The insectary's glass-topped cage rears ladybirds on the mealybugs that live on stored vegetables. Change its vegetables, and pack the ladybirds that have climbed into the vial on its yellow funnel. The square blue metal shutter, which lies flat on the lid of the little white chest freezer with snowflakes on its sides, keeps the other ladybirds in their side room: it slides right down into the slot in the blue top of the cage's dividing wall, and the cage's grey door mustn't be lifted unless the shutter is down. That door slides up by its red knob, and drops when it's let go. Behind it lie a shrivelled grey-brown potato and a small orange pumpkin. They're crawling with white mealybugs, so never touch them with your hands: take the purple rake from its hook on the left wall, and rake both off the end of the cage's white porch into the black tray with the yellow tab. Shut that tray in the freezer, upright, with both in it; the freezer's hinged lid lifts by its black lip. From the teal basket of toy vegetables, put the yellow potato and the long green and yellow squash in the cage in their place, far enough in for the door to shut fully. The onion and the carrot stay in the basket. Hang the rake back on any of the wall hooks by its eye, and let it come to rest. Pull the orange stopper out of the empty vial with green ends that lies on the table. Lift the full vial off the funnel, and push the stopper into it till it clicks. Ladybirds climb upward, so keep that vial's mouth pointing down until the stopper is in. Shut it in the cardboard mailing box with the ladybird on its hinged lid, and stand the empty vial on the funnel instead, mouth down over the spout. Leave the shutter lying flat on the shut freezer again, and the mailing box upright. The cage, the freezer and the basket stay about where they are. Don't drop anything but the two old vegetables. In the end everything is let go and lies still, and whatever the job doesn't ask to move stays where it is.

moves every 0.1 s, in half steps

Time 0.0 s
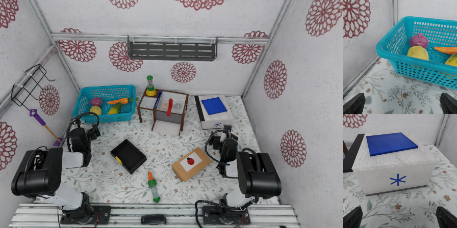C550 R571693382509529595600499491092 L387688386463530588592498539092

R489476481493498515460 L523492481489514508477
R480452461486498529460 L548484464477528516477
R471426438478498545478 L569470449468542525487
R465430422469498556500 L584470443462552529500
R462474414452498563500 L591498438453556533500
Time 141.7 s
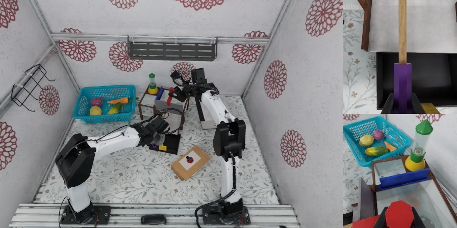C550 R501657420425551541548500588024 L486693373513584553597500475017

L516504582512504499490
L514502583510504498490
L516500582510504498490
L519500582510504498490
L519500582510504498490
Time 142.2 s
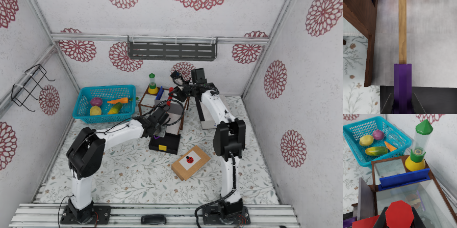C550 R501657420425551541548500588024 L487694388513582556597502475017

L509510557498504501490
L496520532485504503490
L482528503474504508490
L473538480465504510490
L471542452465504513490
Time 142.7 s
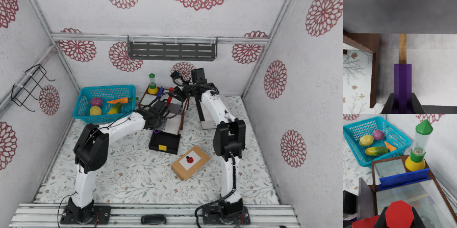C550 R501657420425551541548500588024 L486693394513586550597500475017

L473540434469504512490
L477530426475504510490
L477518423480502507490
L474510411479502508490
L476510404479502508490
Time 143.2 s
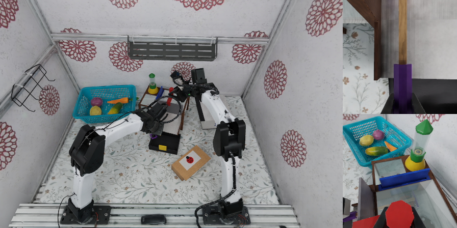C550 R501657420425551541548500588024 L482695384510590542597502474018

L477510401479502508490
L478510400480500507490
L477510401480500507490
L477510401480500507490
L476512404481500508490
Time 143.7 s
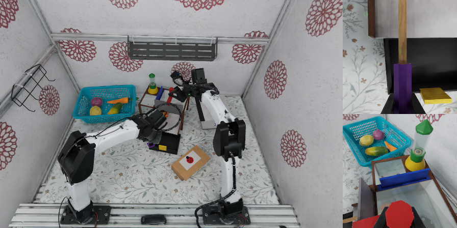C550 R501657420425551541548500588024 L481692369509593536596501473018

L476512404481498508490
L476514407484498509490
L474516408484498509490
L471516410486498508490
L470518413487498509490
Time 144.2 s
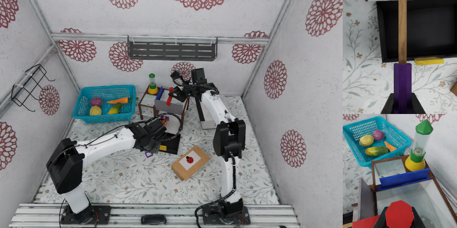C550 R501657420425551541548500588024 L479691355508594533596501472018

L471518418489496508490
L472516422489496508490
L469516429490496510490
L467514435490496510490
L466514438491496509490
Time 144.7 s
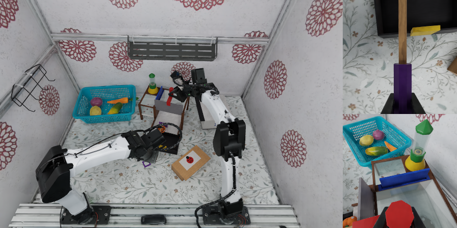C550 R501657420425551541548500588024 L478690344508595531596501473018

L463514441493496510490
L472490456497498507490
L479466473503498505490
L505472497511496502490
L524486510513496501490
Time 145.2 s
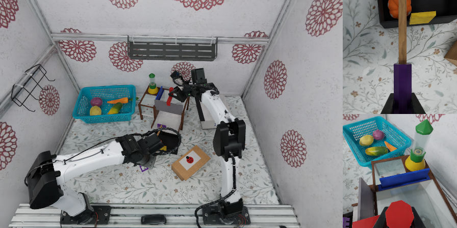C550 R501657420425551541548500588024 L477686338509594533596500473017

L529502514511496502490
L527518518508496504490
L526524516506496505490
L525522514507498503490
L524518513507498503490
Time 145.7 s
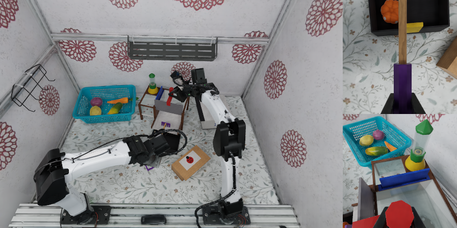C550 R501657420425551541548500588024 L482687340509592537596501473017

L521516512507498503490
L518516512505498504490
L517518510505498504490
L517518510
L513516508
